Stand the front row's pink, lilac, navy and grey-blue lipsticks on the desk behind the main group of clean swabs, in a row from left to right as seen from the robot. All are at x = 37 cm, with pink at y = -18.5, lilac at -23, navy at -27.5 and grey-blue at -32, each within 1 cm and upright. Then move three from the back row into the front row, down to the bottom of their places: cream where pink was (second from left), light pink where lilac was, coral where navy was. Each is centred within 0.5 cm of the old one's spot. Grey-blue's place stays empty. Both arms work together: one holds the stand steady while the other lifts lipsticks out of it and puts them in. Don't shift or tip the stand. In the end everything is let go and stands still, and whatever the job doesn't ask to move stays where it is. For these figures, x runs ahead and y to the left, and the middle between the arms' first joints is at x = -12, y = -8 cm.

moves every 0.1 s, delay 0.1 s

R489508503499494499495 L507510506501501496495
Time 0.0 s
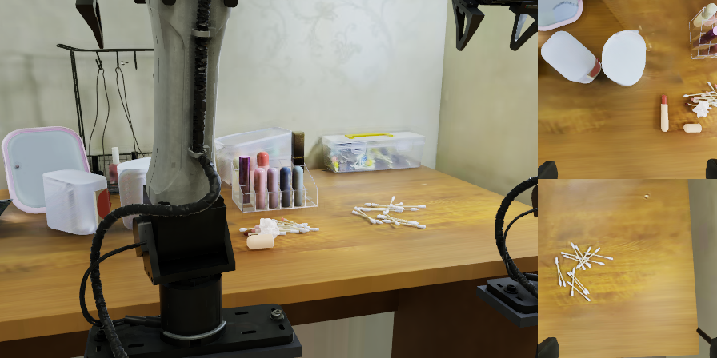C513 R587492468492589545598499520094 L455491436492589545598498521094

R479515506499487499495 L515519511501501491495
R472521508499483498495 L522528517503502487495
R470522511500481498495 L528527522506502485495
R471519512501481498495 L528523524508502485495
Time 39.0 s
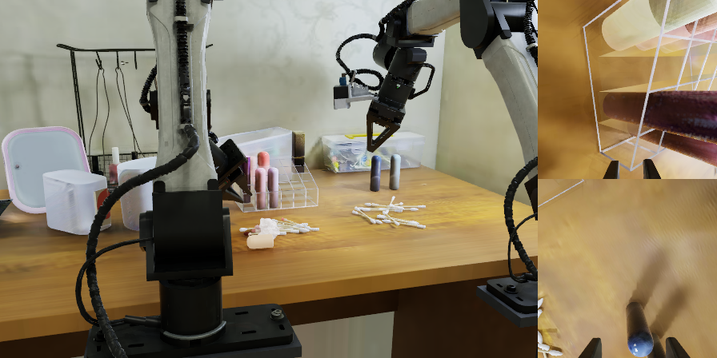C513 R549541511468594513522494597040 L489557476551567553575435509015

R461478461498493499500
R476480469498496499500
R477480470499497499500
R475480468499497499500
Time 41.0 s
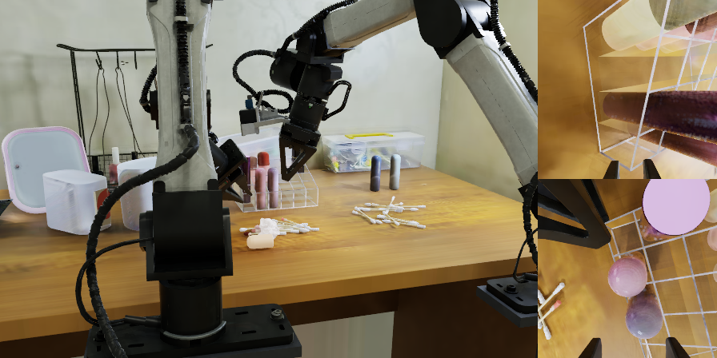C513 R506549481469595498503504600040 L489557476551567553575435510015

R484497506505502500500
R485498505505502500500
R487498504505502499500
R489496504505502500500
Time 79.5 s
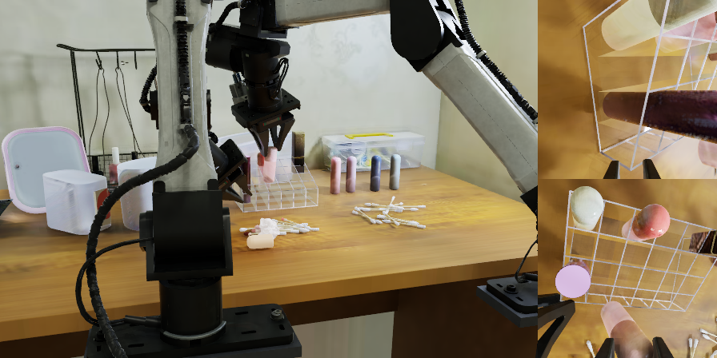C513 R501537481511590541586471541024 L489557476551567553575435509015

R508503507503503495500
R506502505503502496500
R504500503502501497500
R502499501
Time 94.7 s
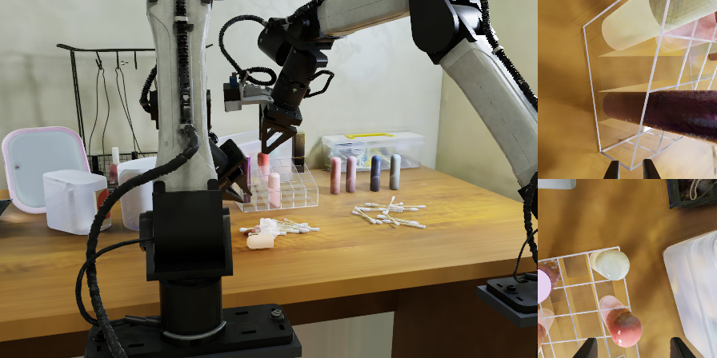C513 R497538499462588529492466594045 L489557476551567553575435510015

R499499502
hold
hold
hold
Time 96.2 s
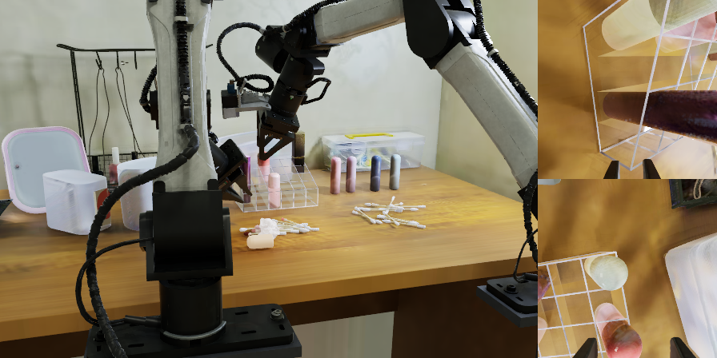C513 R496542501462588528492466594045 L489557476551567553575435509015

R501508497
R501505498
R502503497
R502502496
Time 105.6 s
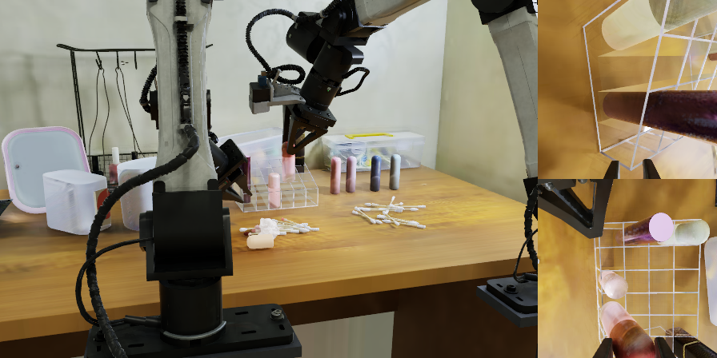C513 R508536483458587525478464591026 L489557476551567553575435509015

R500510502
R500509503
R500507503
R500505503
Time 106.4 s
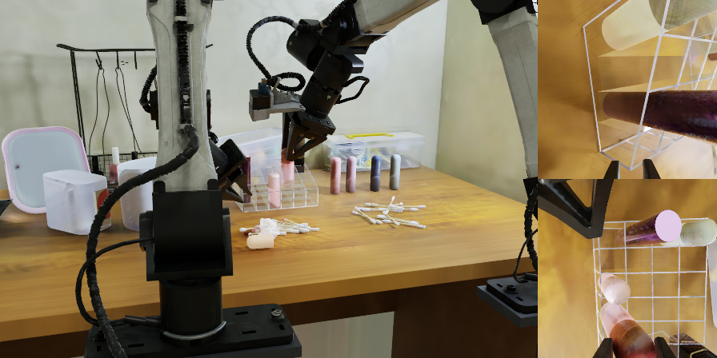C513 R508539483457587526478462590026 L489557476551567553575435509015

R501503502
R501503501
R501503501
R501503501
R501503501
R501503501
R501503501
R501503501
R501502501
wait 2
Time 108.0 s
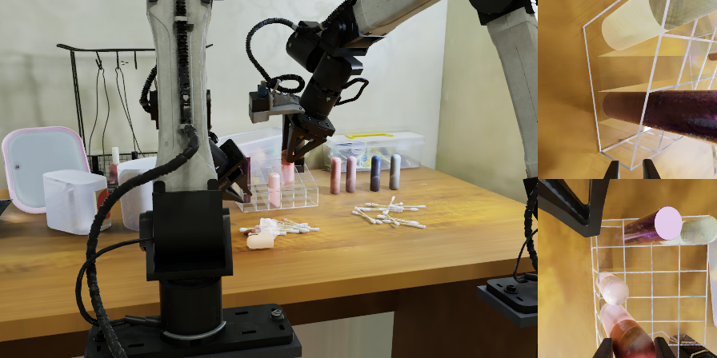C513 R508540484458587527479462590026 L489557476551567553575435509015

R498496505502500501500
R497495505503500501500
R497495505503500501500
R498496504
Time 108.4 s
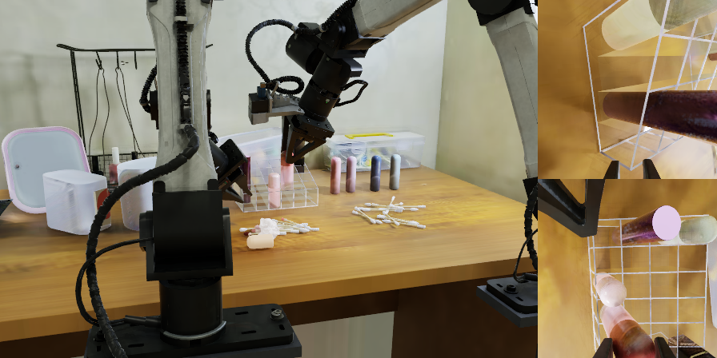C513 R508540484458587527479461590026 L489557476551567553575435509015

R498498504
R498500504
R498501504501500500500
R498502504
R498501503
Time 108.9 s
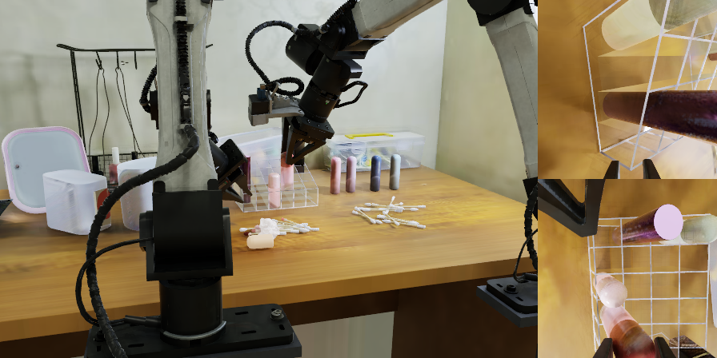C513 R508541484458587527479462590026 L489557476551567553575435509015

R498499502500500501500
R498497502
R498497502
R498497502
R498497502
R498496502
R498496502
R498496502
R498496502
R498496502
R498496502
R498496502
R498496502
R498496502
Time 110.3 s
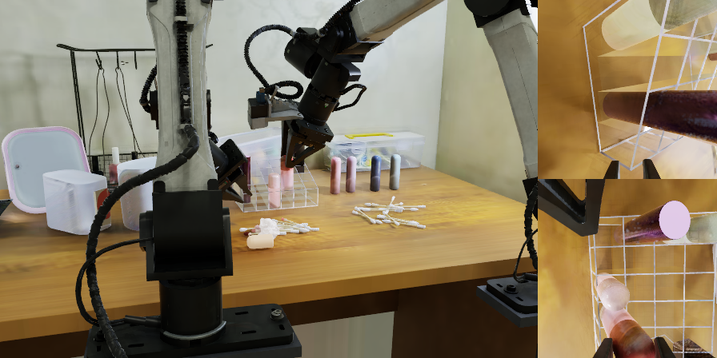C513 R508543484459587527479462590026 L489557476551567553575435509015

R498496502
R498496501
R499497502
R499497502
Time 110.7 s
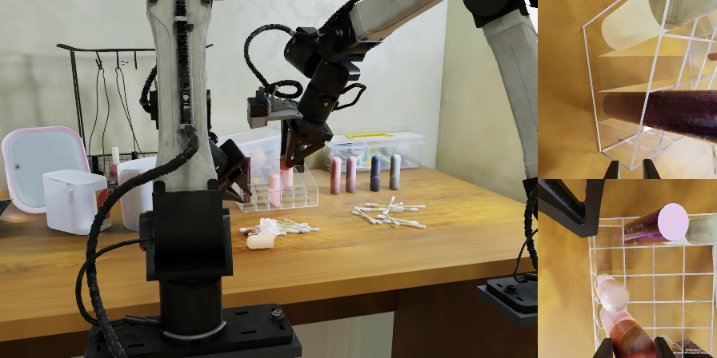C513 R507542484458587526479463590026 L489557476551567553575435509015

R499497502
R502501500500500499500
R504505498499500498500
R505508497498500497500
R505510496497500497500
R505513496497500497500
R505516495496500496500
R505516495496500496500
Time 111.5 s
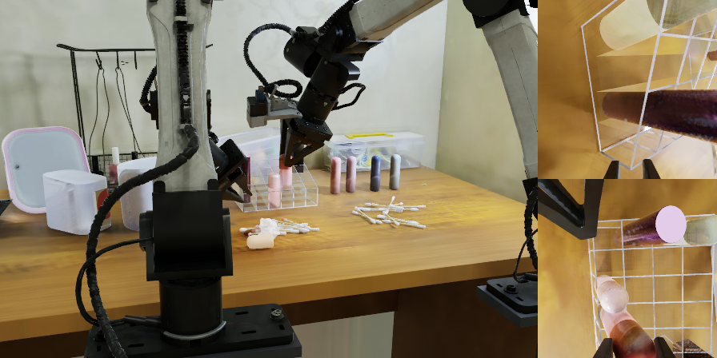C513 R507542484458587526479463590026 L489557476551567553575435509015

R505516495496500496500
R505516495496500496500
R504514495496500497500
R504514495496500497500
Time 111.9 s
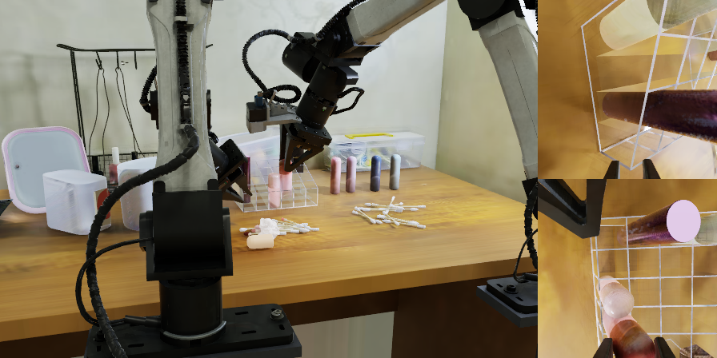C513 R507545485459588525478464591026 L489557476551567553575435509015

R504515495496500497500
R504513495497500498500
R504511495497500498500
R504510494497500498500
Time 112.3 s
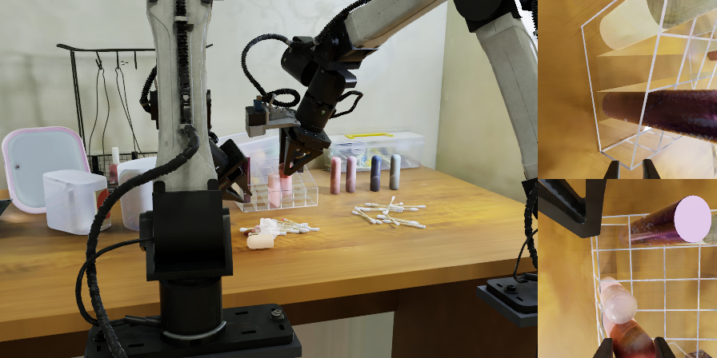C513 R507546485460588524478465591026 L489557476551567553575435509015

R505510494497500498500
R505510494497500498500
R505510494497500498500
R505510494497500498500
R504510494497500498500
R504509494497500498500
R504509494497500497500
R503507495497500498500
R503505496
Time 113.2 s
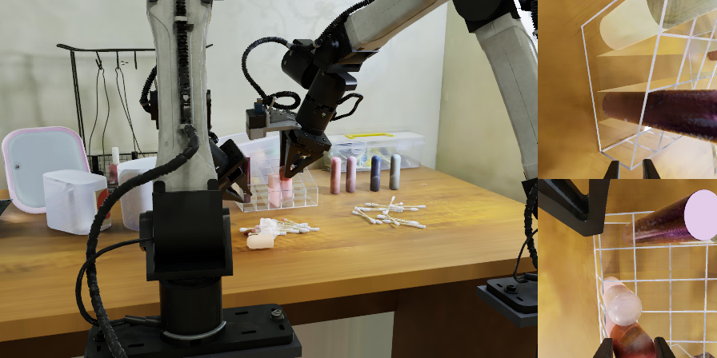C513 R507548484460589524478466591026 L489557476551567553575435509015

R503503496
R503503496
R503502496
R503502496
R502502496
R502502497
R502501497
R502501497
R502501497
R502501497
R501501497
R501501497
R501501497
R501501497
R501501498
hold
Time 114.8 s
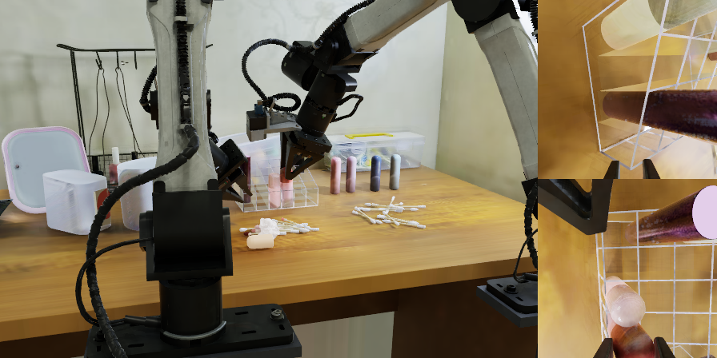C513 R508548484461589523478467592026 L489557476551567553575435509015

hold
hold
R500500499500500500514
R500500499500500500511 L500499500
R499498502501500500506
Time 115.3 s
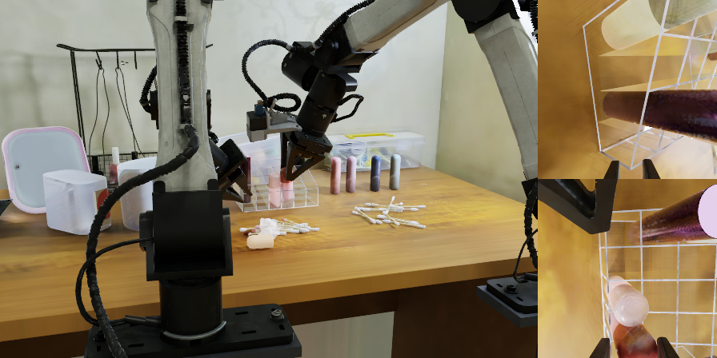C513 R508549483461590521478468592033 L489557476551567553575435509015

R496495506504500502500
R496487506505500503500
R496480506506500504500
R494466507508500506500
R493451508511500508500
R490446509511503510500
R486443512512506512500
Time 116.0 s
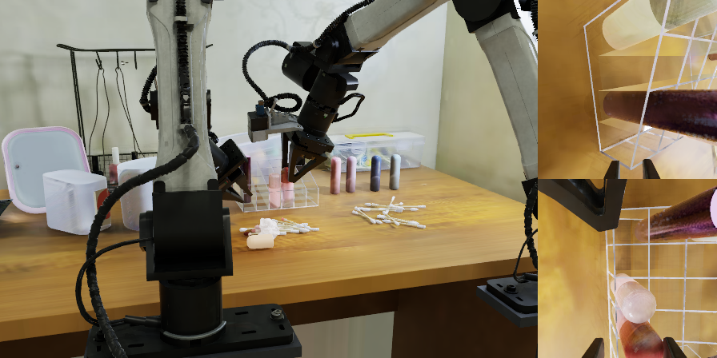C513 R509548482462590520478470593037 L489557476551567553575435509015

R483446515511513514500
R482450517510519515500
R480453519510524515500
R478454521510526516500
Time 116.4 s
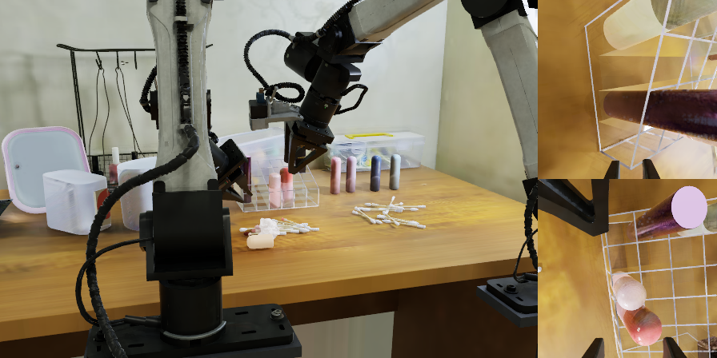C513 R509544482462590522491473596037 L489557476551567553575435509015

R477453523512528516500
R476452527513529517500
R475451529514530518500
R473451531514530518500
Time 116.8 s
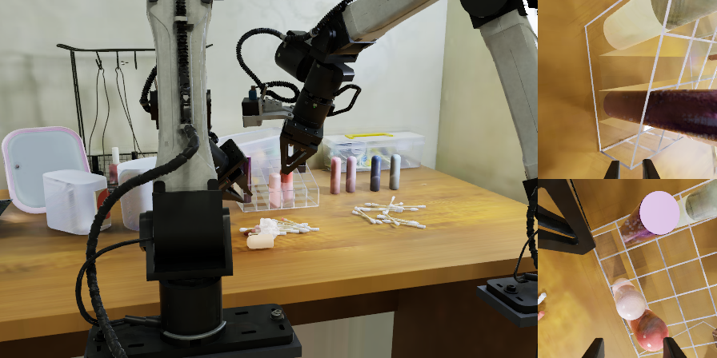C513 R507544481466590526515478596037 L489557476551567553575435509015

R472451532514530519500
R471454533514530519500
R472460531513530518500
R473465530512531517500
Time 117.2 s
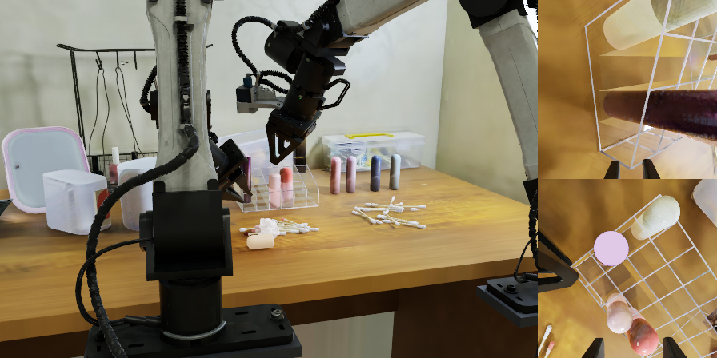C513 R503540483468588535542480589037 L489557476551567553575435509015

R473469530511531516500
R474473529510531515500
R476473527509531515500
R478475525508531514500
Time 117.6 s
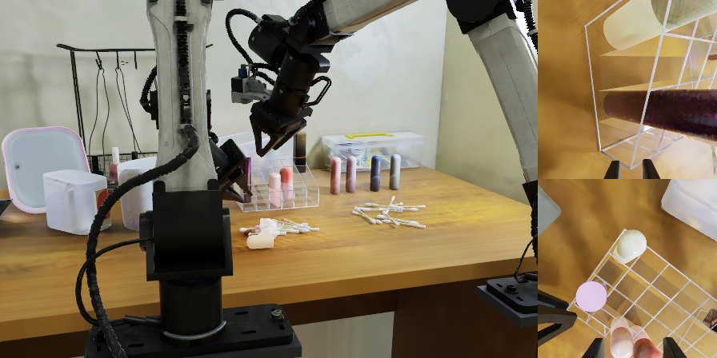C513 R498537486472585544565484574037 L489557476551567553575435509015

R480476523507531513500
R481478522506530513500
R483480521506530512500
R485481520506530512500
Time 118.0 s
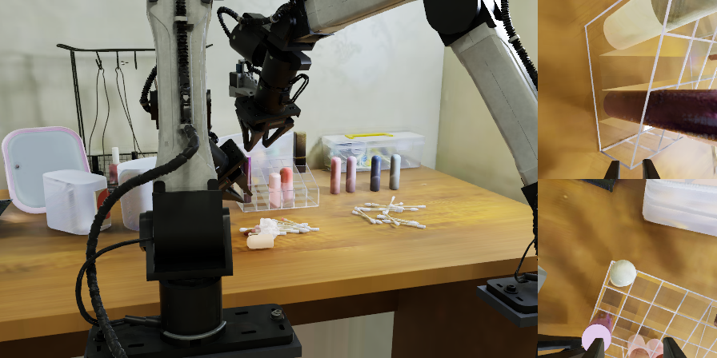C513 R493536489478585548584491554037 L489557475552567553575435509015

R485484520506527511500
R485486520507524511500
R485489521507517510500
R485491522508511509500
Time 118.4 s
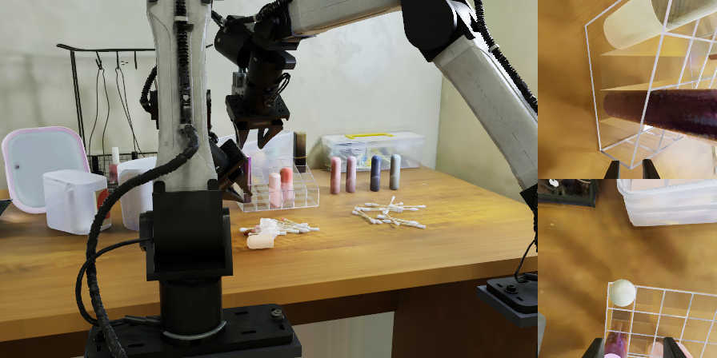C513 R490537492484586549594499533037 L489557475552567553575435509015

R485491521509507508500
R485489522510505508500
R485485521511504508500
R484483522511503508500
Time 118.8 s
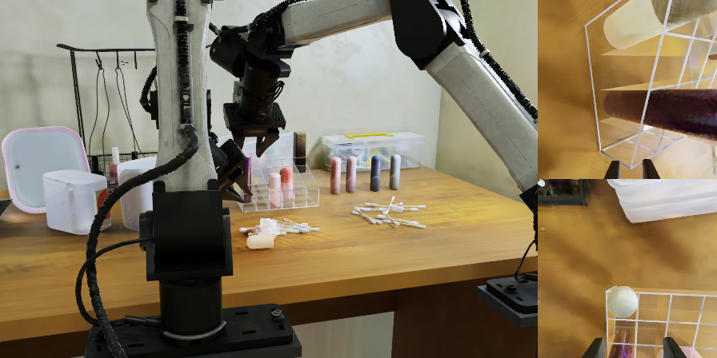C513 R490541493486587548596500528037 L489557475552567553575435510015

R483483522511502507500
R482485523511502507500
R484487522510502506500
R486486520510501506500
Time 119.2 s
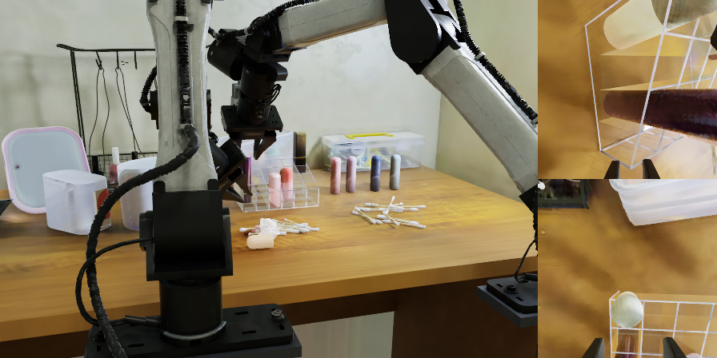C513 R488543494486587548596501527037 L489557475552567553575435510015

R487483519510501506500
R488481518510502506500
R488480518510502506500
R489481517510502506500
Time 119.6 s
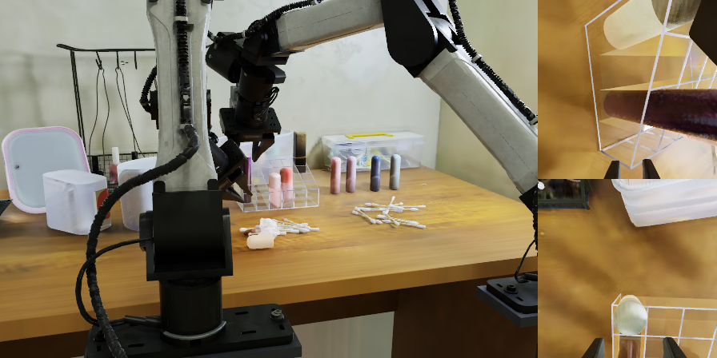C513 R488543494486587548596501527037 L489557475552567553575435510015

R490482516510501506500
R491484516510501506500
R491484515509501505500
R493486513508501504500
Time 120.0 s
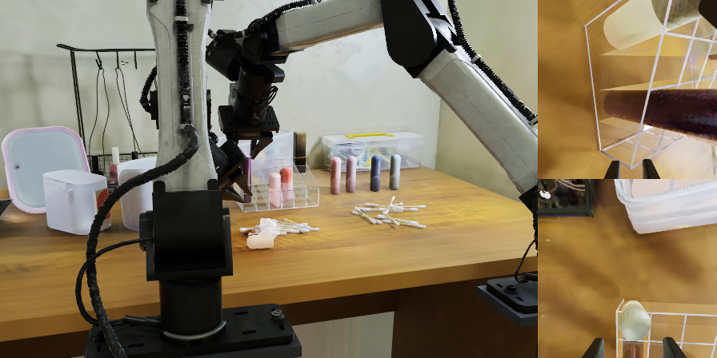C513 R487542496484585550596502527037 L489557475552567553575435510015

R495488510506501503500
R495490507505500503500
R496492504503500502500
R498494502
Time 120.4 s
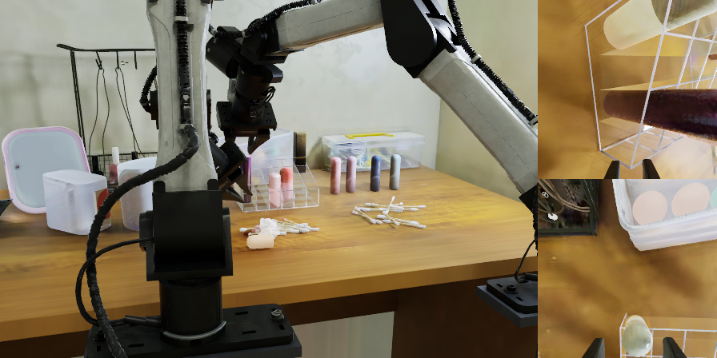C513 R485540498483582555597503526037 L489557475552567553575435510015

R499496500
R500497499
R500498499
hold
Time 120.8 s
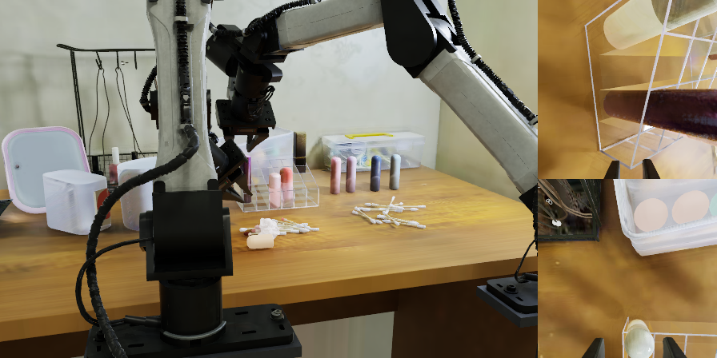C513 R485539499482581556597503526037 L489557475552567553575435510015

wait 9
R501502499
R502504499498500499500
R503508499497500498500
R504510498497501497500
R504510498497501497500
R505514498496501496500
R505517498495501495500
R505519498495501495500
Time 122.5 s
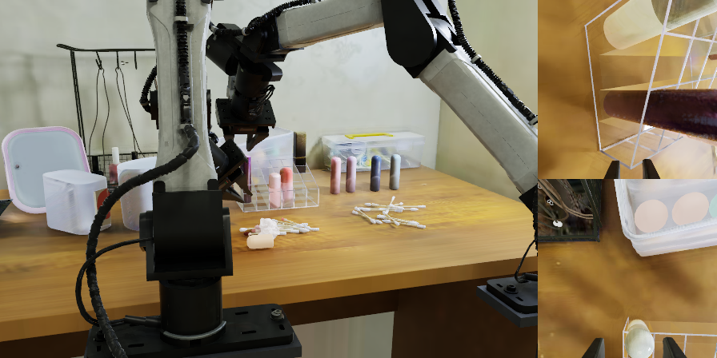C513 R485539499482581556597503526037 L489557475552567553575435510015

R505524498494501494500
R506529497493501493500
R506531497493501493500
R506529496494501494500
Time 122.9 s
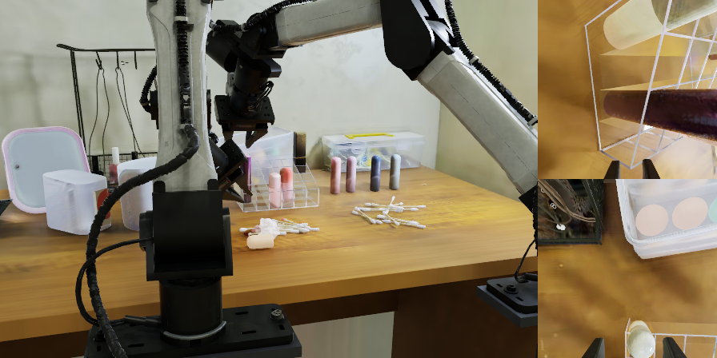C513 R484538499483581556597503526037 L489557475552567553575435510015

R506526497494501495500
R506524497495501495500
R506524497495501495500
R506524497495501495500
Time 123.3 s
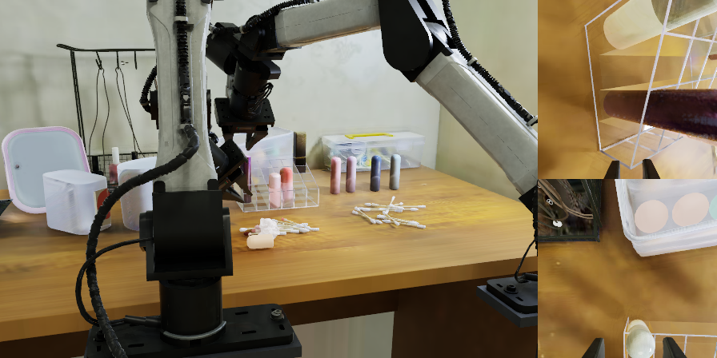C513 R485539499483582555597502526037 L489557475552567553575435510015

R505522497495501496500
R504516498496501497500
R503506499
hold
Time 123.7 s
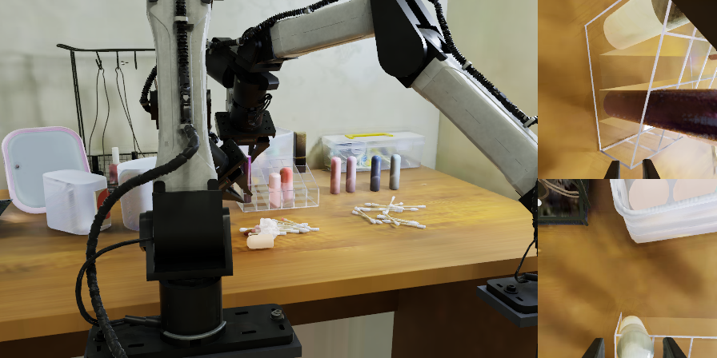C513 R486545498488585551597498526037 L489557475552567553575435510015

R499495502
R499496501
R498496501
hold
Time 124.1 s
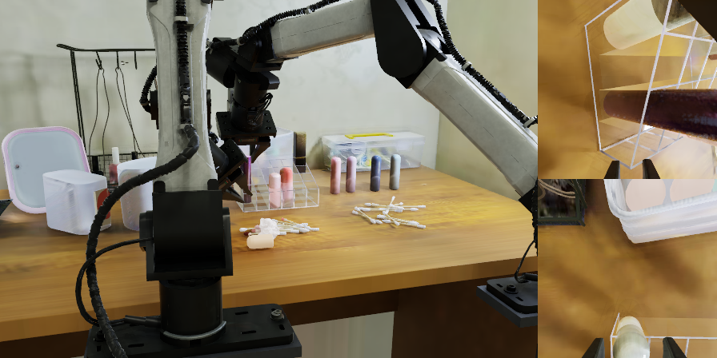C513 R486545498488585551597499525037 L489557475552567553575435510015

hold
hold
hold
R500500500500500500495
R500501500500500500495
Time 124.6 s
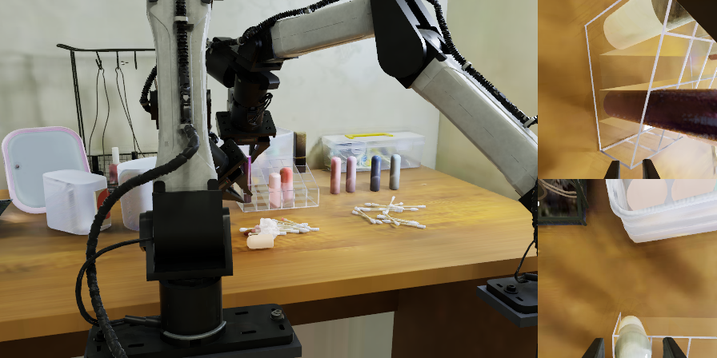C513 R486545498487585551597499525036 L489557475552567553575435510015

R500501500500500500490
R500501500500500500490
R500501500500500500490
R500501500500500500490
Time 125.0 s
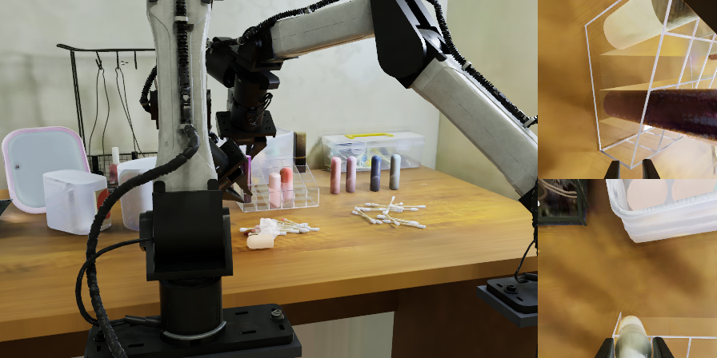C513 R486545498487585551597499525023 L489557475552567553575435510015

R500501500500500500490
R500501500500500500490
R500501500500500500495
R500499499500500500495
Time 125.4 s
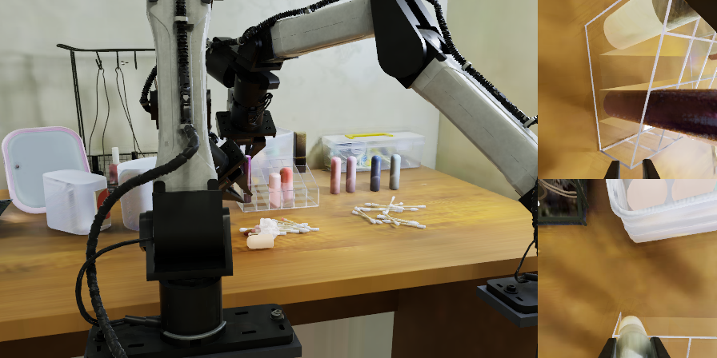C513 R486545498487585551597499525021 L489557475552567553575435510015

R501497498500500500495
R501493497500500501505
R501488497
R502481497501500502500
R502474496502500503500
R503464496503499504500
R504454495504499505500
R504444495505499507500
R504437496507500508500
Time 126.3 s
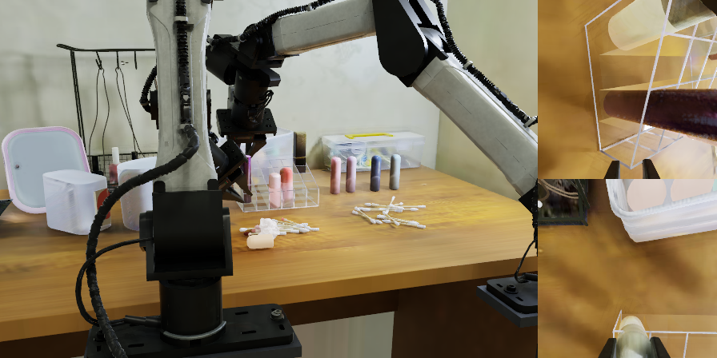C513 R486543498486585551597500525021 L489557475552567553575435510014

R504447496506500507500
R504460497505500505500
R503471497503500503500
R503477497502500502500
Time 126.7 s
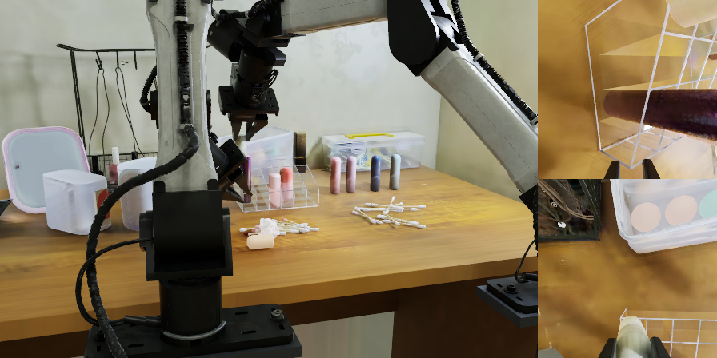C513 R487534498483582554597504525021 L489557475552567553575435510014

R503478497502500502500
R502477498503500503500
R501477499503500504500
R501479499503500503500
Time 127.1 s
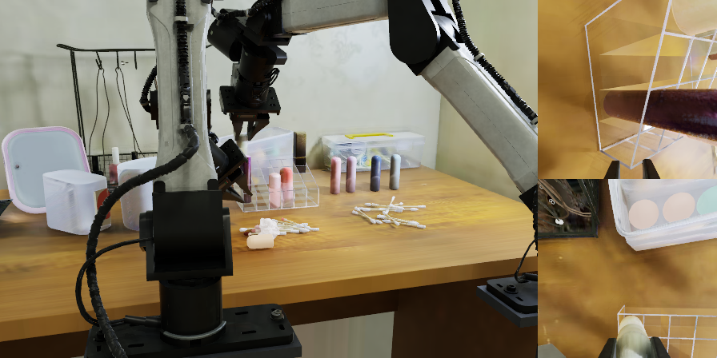C513 R487532497483583554597504525021 L489557475552567553575435510014

R500487500502500502500
hold
R500506500
R499506500
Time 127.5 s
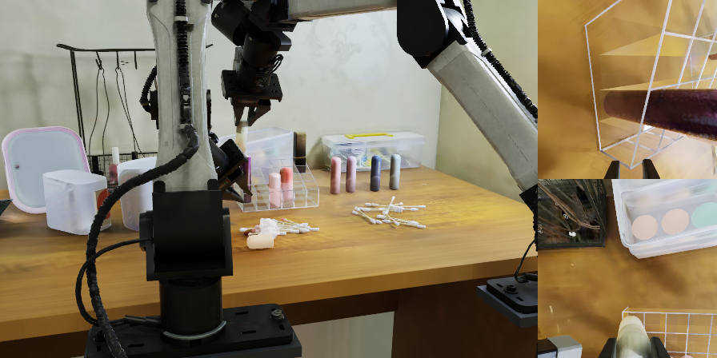C513 R487526497480580556597506525021 L489557475552567553575435510014

R499506500
R500506500
R500506501
R500506500
R499506500
R499506500
R500505500
R503501500501492497500
R507497499502484495500
R509491498503477494500
R508474499505473496500
R504462500507470500500
